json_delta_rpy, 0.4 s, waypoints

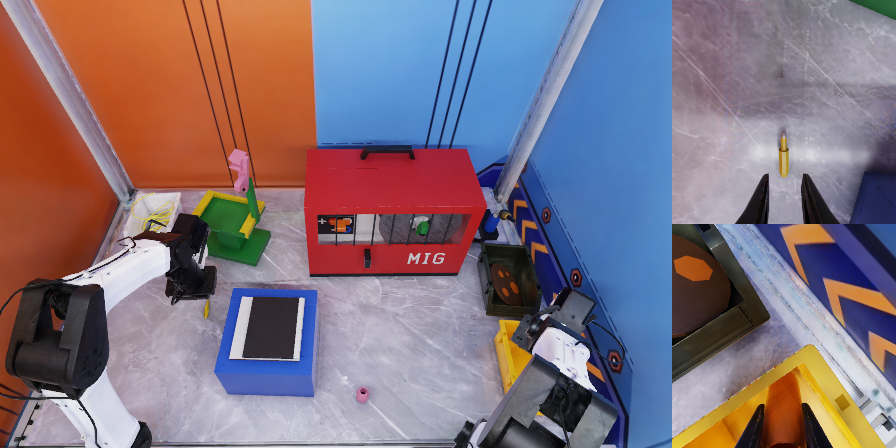R 232 -500 61, 39 -32 -86, -62 -78 1, 27. L 349 250 61, 17 1 -98, 6 -100 0, 24. Camera -127 -58 873, 65 -1 -76, -1 -100 0

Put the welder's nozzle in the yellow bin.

{"right": {"position": {"x": -6.6, "y": 2.7, "z": -8.9}, "rotation": {"roll": 0.8, "pitch": 0.3, "yaw": -1.1}, "grip": 0.17}, "left": {"position": {"x": 0.7, "y": -0.1, "z": 0.4}}}
